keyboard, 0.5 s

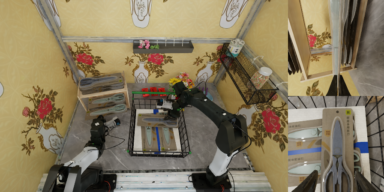R 131 729 460, -53 85 3, 7 2 100, 62. L -269 753 455, -21 29 93, 8 96 -28, 3. Camera 884, 0 77 64, 100 0 0

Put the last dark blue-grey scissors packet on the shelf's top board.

R> a29 f33 w12 i2 e1 j1 L> a7 r2 w39 x3
